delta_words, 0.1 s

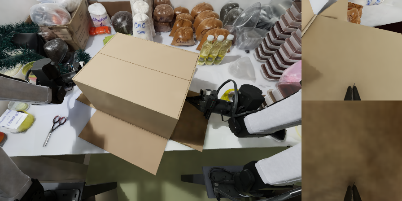R 148 426 261, -94 9 34, -8 89 -45, 0. L -235 417 408, 84 10 53, -2 -98 22, 0. Camera 542, -1 86 52, 100 1 0

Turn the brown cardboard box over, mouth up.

R right 0 tipaway 0 L right 8 down 13 away 1 tipnear 2 cw 1 tipright 1
